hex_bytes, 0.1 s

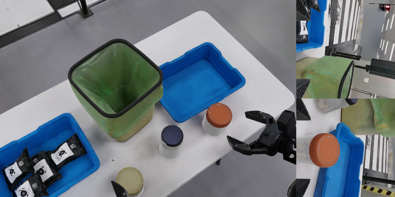R 276 850 366, -67 48 57, 65 1 76, 108. L -144 736 144, -41 15 90, 89 -17 43, 108. Camera 953, 0 88 48, 100 0 0

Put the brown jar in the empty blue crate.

7FB80B7FF7FD7E97FC000800800800800800800000
